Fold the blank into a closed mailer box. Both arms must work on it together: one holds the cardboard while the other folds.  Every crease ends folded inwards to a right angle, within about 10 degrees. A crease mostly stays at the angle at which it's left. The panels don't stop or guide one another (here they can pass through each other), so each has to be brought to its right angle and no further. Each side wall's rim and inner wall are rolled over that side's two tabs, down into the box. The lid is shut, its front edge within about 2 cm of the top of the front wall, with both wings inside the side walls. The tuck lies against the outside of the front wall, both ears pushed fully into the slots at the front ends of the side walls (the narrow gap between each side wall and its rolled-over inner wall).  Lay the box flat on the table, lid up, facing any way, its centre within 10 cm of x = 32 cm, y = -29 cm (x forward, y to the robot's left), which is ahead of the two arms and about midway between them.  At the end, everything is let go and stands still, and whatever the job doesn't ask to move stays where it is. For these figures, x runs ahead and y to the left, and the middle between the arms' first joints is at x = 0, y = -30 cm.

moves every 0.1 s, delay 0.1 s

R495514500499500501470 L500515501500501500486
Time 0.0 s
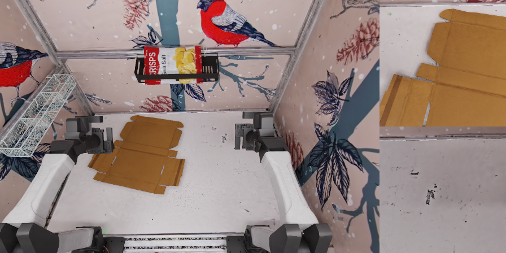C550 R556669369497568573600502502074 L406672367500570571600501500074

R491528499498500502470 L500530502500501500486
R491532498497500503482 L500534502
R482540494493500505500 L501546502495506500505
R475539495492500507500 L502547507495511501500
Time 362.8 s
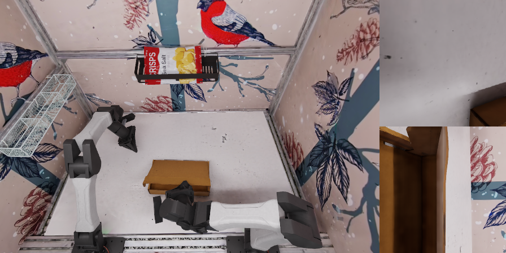C550 R492686334468546583501413549001 L430705383547588499588453496000

hold
hold
hold
R500499500501500500514 L500500500499498501500
R500499500501500500508 L500500501498497501500
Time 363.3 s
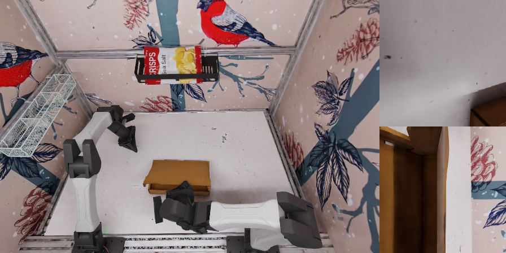C550 R492686334469546583501413549001 L430705383547588499588453496000

R499498501500499500507 L513501507498494502500
R495497500500497503495 L526502514498492503500
R494496500500497504505 L524501516499493502500
R493499499499498506500 L534500517501495502500
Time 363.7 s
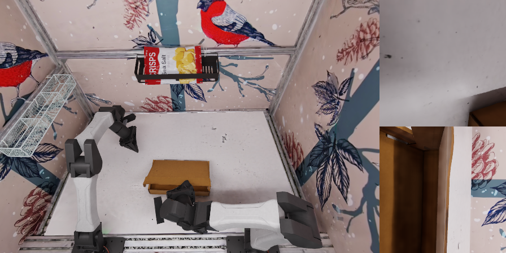C550 R494687334471547583497412548008 L432706384546589498589454502000

R492499498498499508500 L538499516503496502500
R491500497497500509500 L538499517504496502500
R489506493495500510508 L543501515504496501500
R488512490494500510508 L546503515505496501500
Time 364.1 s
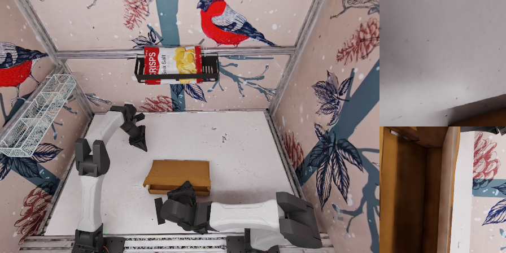C550 R494688334471547583496413548009 L443707385544590497590457504000

R488515489493499510506 L541503515505496501500
R488522488490498508507 L543503514505497501500
R487527488488498507507 L545502514506497501500
R485527487487497507505 L541502512506497501500
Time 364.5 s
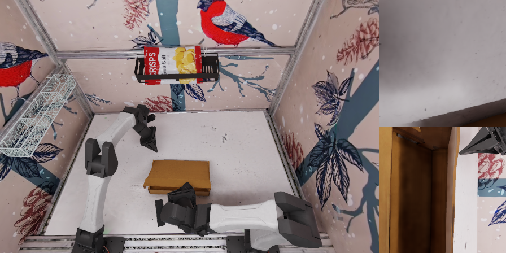C550 R494691332470549582499414551021 L456709385542591497591459504000

R485529487485496506508 L544503509505497501500
R486529487484496506508 L545503508505497500500
R486527488485496506505 L542503509505497500500
R487526490485497505506 L543504505505498500500
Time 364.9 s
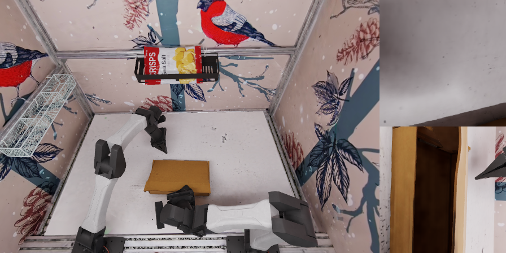C550 R493697330469555577499418558033 L467711384539592497592461504000

R488525492484498505506 L544505503505498500500
R488521494486499505505 L537504504505498500500
R488519496487500506505 L536504504505499500500
R487517497488500507505 L533504504505500500500
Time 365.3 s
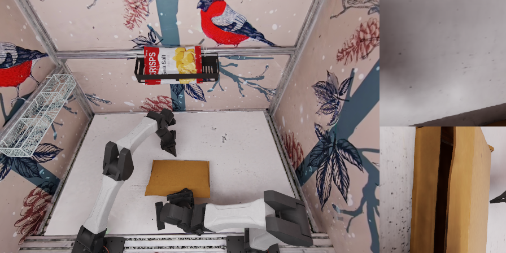C550 R492703329468563571497424565040 L479713381537593497593463503000

R487515499489500507507 L529503503505500500500
R487514500490501507500 L525503499503500500500
R486512500491501507505 L522502503504499499500
R485509501493501508500 L522500509506499498500
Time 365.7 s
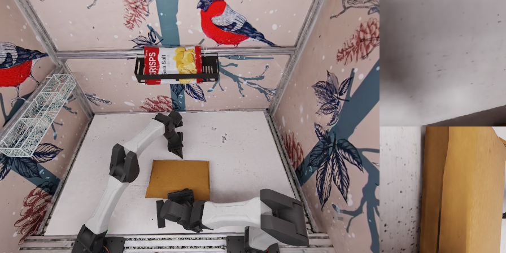C550 R493707329470568567496429570047 L487715380536593498593464500000

R485507499495501508500 L519503509507499497500
R485505498496501508500 L517505507507500496500
R485504498496501508500 L514506505506500497500
R485503498497501508500 L510499503505500497500
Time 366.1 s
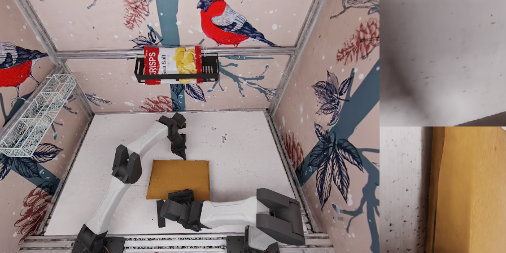C550 R493710329471570565495431572048 L491720379535593499593465499000

R485501499497501509500 L510489505506499496500
R484501499497501509500 L508487505506499496500
R485501499497501509500 L507487502504499497500
R484501499497501509500 L506489499503500498500
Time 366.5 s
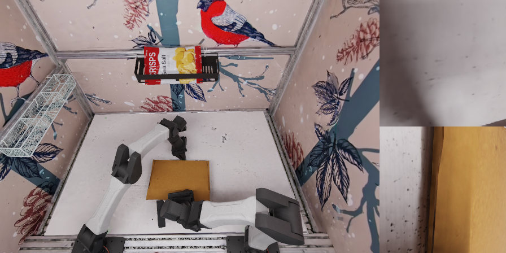C550 R493710329472571565496431573048 L491723378535594499594465499000

R485500499497500508500 L505490498503500498500
R486498499498500507500 L505490498503500498500
R489497500499500506500 L505490498
R492496501500500504500 L505490498
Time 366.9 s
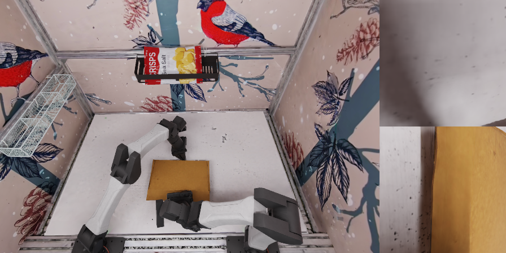C550 R491711328469571564499433574048 L491723378536593499593464499000

R495497501 L505490498
R497497501 L505490498
R499497501 L505490498
R499497501 L505490498
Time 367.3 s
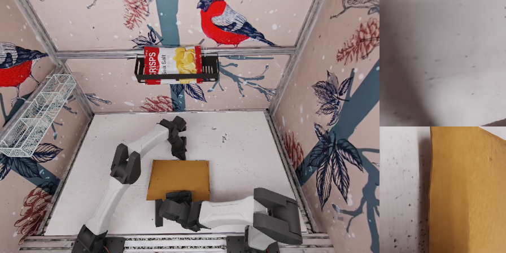C550 R490711328467570563501433574048 L491723378536593500593464499000

R499498501 L505490499
R500498501 L504490500
L502490502
L500490504
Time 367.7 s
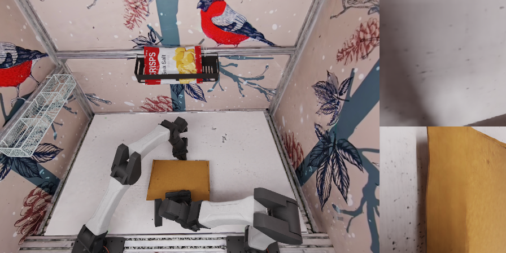C550 R489711328466570563501433574048 L492723377535594499594465498000

L500491506
L499493505
L500496504
L500498503
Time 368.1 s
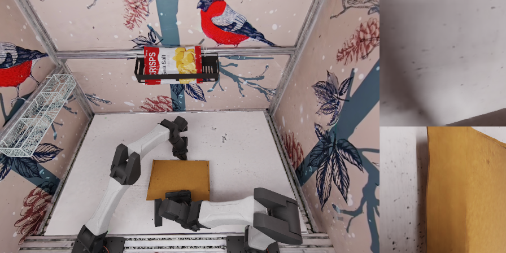C550 R489711328466570563501433574048 L493721377536593500593464498000

L501499502
L501499502
L501499502
L501499502
L501499502
L501499502
L501499502
L501499502
L501499502
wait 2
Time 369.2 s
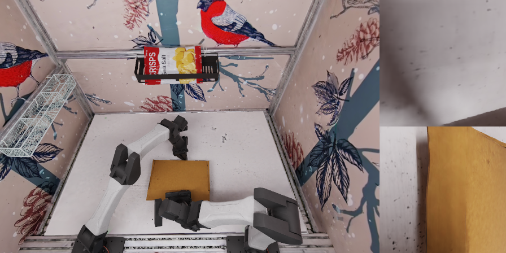C550 R489711328466570563501433574048 L493720377537593501593463498000

hold
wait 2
R502500496500501501500
R503501491
R501503485500501502500
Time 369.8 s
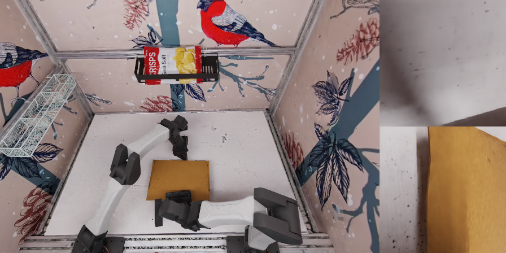C550 R490711328467570564501433574048 L493720377537593501593463498000

R500505481500501503500
R498508481500500503500
R498511486499499502500
R500514492499499501495
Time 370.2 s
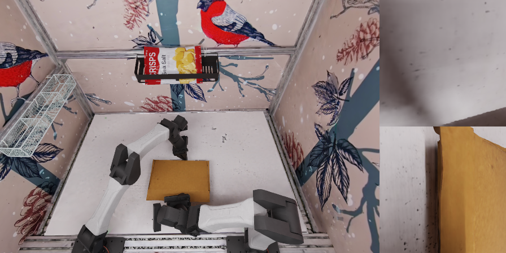C550 R488710325465569564502432574048 L493720377537593501593463498000

R501516496499498500495
R501517499499498500488
R501518501
R500517504499497500485
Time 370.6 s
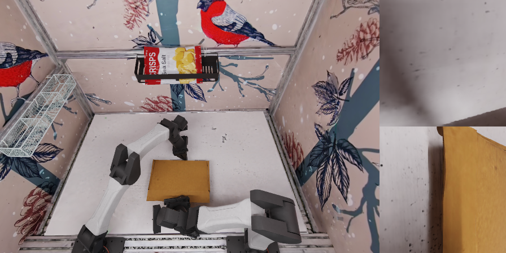C550 R488712324465569564501432574036 L493720377537593501593463498000

R501516506499496500495
R501513508499496500482
R501512508498496500493
R499511504498495500493
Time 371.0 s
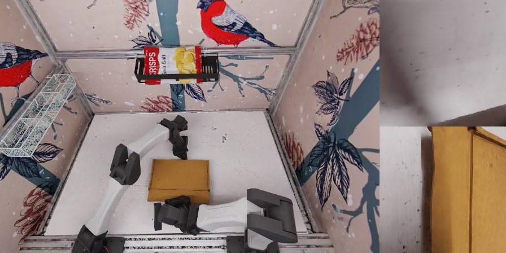C550 R488713327466568565501431573020 L493720377537593501593463498000

R502513503497496499489 L500501497
R503514503496497499490 L501502495
R505515504496498499491 L501502494
R507516505495499498486 L501502493
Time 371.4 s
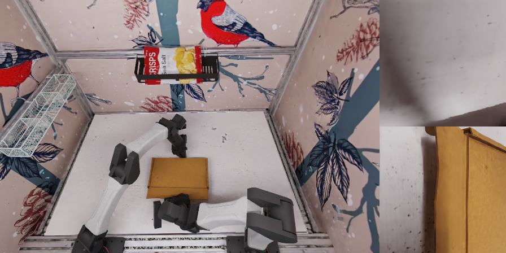C550 R487712329464566566501430571014 L492719380538593504593462499000

R508516506495499498487 L501502491497501502500
R509517505495500498487 L500502489496501502500
R510518504495500497490 L499503488495501502500
R510518502495500497490 L499505487495501502500
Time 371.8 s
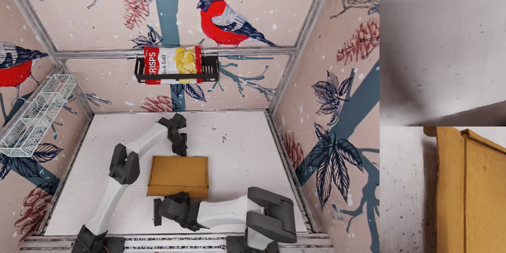C550 R487712331464566566502430571013 L493719382538592506592462498000

R510518501495500497490 L499505486494501502500
R510518501495500497490 L499505486494501502500
R510518501495500497490 L499505486494501502500
R510518501495500497490 L499505486494501502500
R510518501495500497490 L499505486494501502500
R510519501495499497490 L499505486494501502500
R510519501495499497490 L499505486494501502500
R507513500495500497514 L499505489494501502500
R505508500495500497500 L499505492494501502500
R502504499495500497512 L499506494494501502500
R497498496496498498500 L499510500496501502500
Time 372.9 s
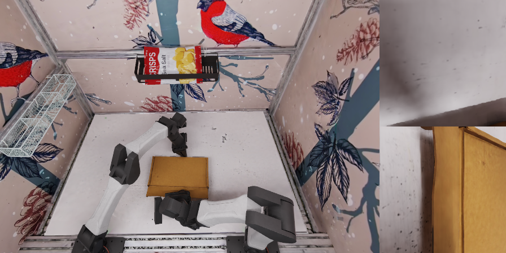C550 R488713332466567566502431572027 L493717380538593504593462498000

R493498490496497499510 L498512503497501501500
R494500487496497500513 L497512505
R496501479496497500506 L497511505
R497500473497498500500 L496511505
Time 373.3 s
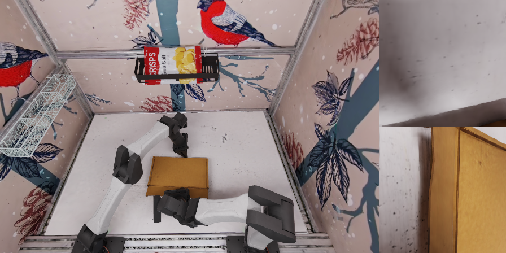C550 R488711333468568566501431572038 L494717380537593501593463499000

R498495472497499501493 L496511505
R499490477498501502495 L496511505
R500488484499502503500 L496511505
R501486488499502504485 L496510505
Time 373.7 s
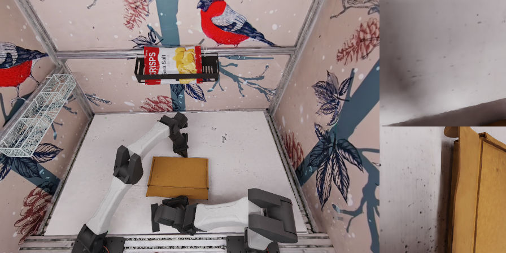C550 R487711325467571563497433574028 L494717380537593501593463499000

R501485491500502504483 L498509505
R501485493500501504492 L499506504
R499486493500501504508 L499501505
R499487496500501503486 L500497505
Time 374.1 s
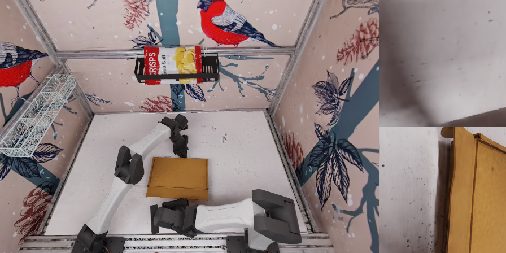C550 R487708323468571563498433574013 L493721379536593499593464498000

R499487498499501503487 L500496505
R499488499499500504500 L500496505
R499490499499500504500 L501496505
R499492498499500504500 L501496504
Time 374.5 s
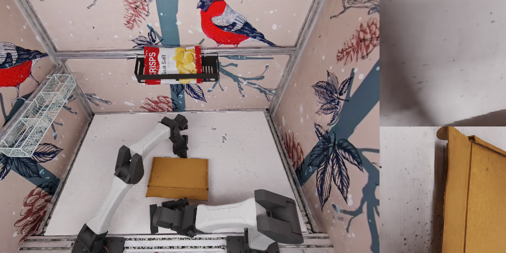C550 R487706323468570563498433574000 L493721379536593499593464498000

R499494498 L502496503
R499495498 L502497502
R498495498499500503500 L501497501
R498494498499500503500 L501497501
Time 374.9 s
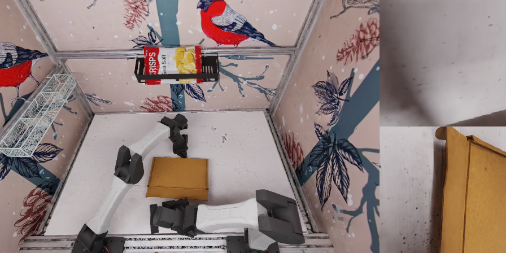C550 R487706323468570563498433574000 L493721380536593500593464498000

R498495498499500503500 L501498501
R498497498 L501498500
R498499498 L501497500
R499501498 L500498500
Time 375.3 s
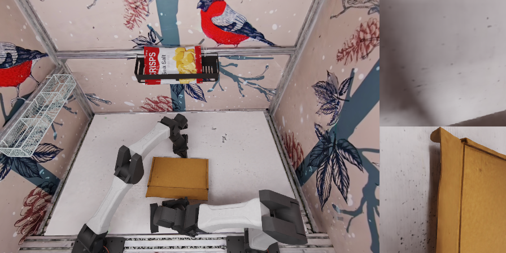C550 R487704323467570563499433574000 L493721380537593500593463498000

R499502498 L500498500
R499502498 L500498500
R499502498 L500498500
R499501499 L500498500
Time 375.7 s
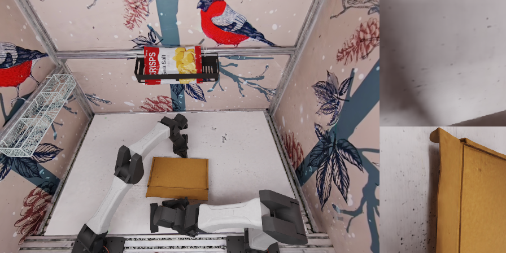C550 R487704323466570563500433574000 L493721380537593500593463498000

L500498500
L500498500
L500498500
L500498500
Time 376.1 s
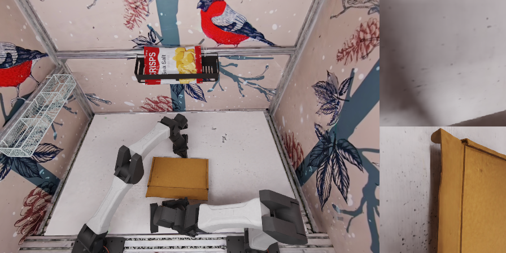C550 R487704322466570563500433575000 L493721380537593500593463498000

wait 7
R495503508501500502500
R490505517502501505500
R491511520502501505500
R493517519502501503500
R497522511
R502526506
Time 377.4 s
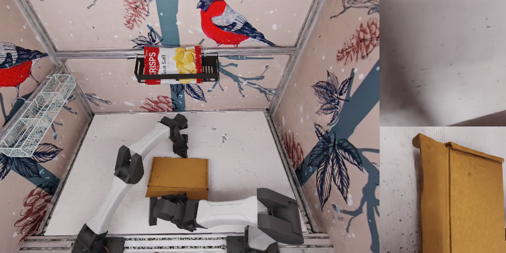C550 R485705328465568565506433574000 L493720380537593500593463498000

R505527503
R505527503500499497500
R503525503
R503524504
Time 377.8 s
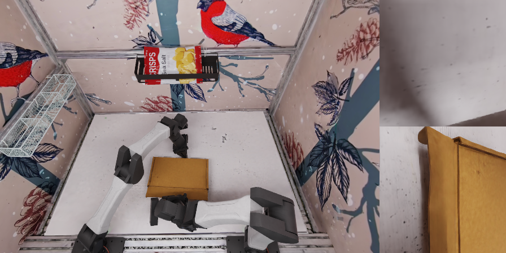C550 R485709328465568564506433574000 L493720380537593500593463498000

R505523505500498497500
R506522507500498497500
R507520508500498497500
R507519508500498497500
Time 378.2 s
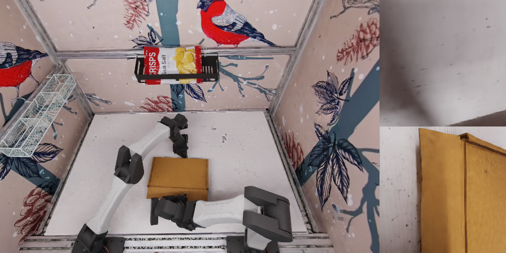C550 R485712330465568564505433574000 L493720380537593500593463498000

R507517505501498497500
R507516505501498496500
R508516505500498496500
R509516506500499496500
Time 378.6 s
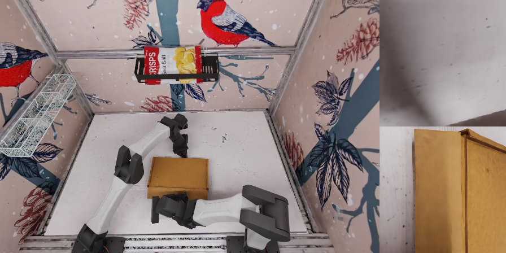C550 R485714331465569564505433574000 L493720380537593500593463498000

R510515507500499496500
R510515505500500496500
R510514505500500496500
R510514503501500496500
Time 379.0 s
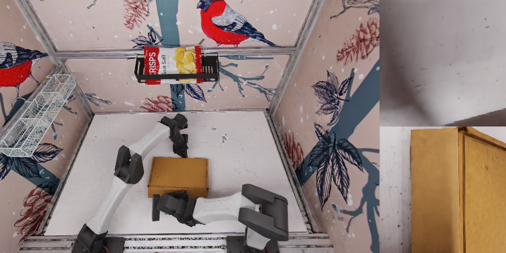C550 R486715333465569563505434575000 L493720381537593500593463498000

R509513502501500496500
R509513502501499496500
R509513502501499496500
R509513502501499496500
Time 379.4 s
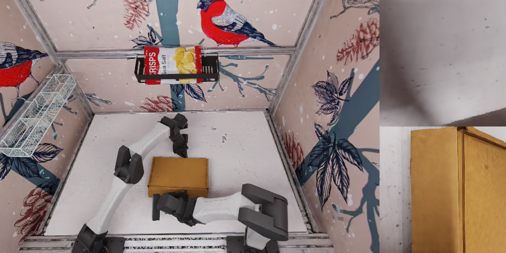C550 R486715334466569564505434575000 L493720381537593500593463498000

R508512501500500496500
R506508500
R502502500
R501500500
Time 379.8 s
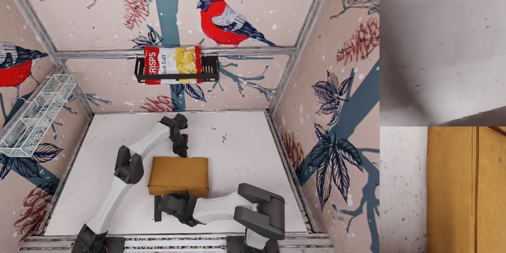C550 R488718334468570563502434575000 L493720380537593500593463498000

hold
R501502498
R501503496
R501506495
R500506495
